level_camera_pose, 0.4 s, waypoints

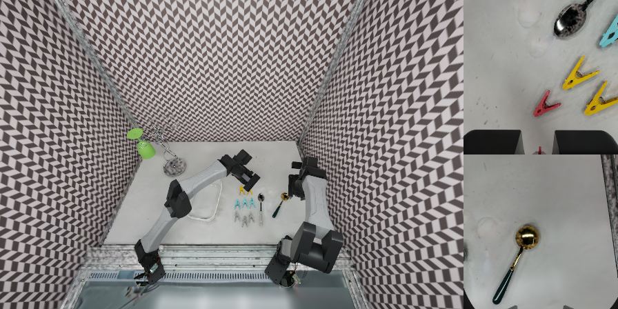R 298 743 341, 8 96 28, 98 -3 -18, 49. L 48 778 513, 42 87 24, -65 48 -59, 3. Camera 881, -1 77 64, 100 2 0
R574686335508596528598497482049 L512695378542587524435548441003

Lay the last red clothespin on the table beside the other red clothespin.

R574686335508596528598497482048 L513710378536592514416539461000
